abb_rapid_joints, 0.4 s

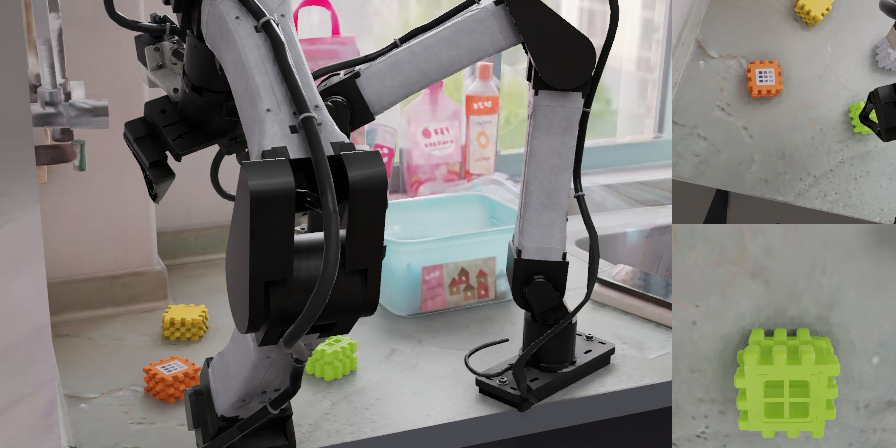R joints 43 88 60 -60 2 37, 197 -55 86, 6 0 -100, 11 -99 0, 92. L joints -24 44 78 -87 0 -19, 133 172 304, 56 -25 -79, -15 -97 20, 92. Camera -646 738 558, 69 -66 -30, -69 -72 0
T_ROB_R: MoveAbsJ [43.0,87.5,59.7,-59.9,2.4,36.9], vmax, fine, tool0;
T_ROB_R: g_MoveTo 91.8;
T_ROB_L: MoveAbsJ [-24.2,43.9,78.1,-86.8,0.1,-19.1], vmax, fine, tool0;
T_ROB_L: g_MoveTo 91.8;

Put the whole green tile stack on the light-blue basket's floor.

T_ROB_R: MoveAbsJ [42.8,90.5,51.6,-49.7,2.3,36.1], vmax, fine, tool0;
T_ROB_L: MoveAbsJ [-24.1,43.9,78.1,-86.8,0.1,-19.0], vmax, fine, tool0;
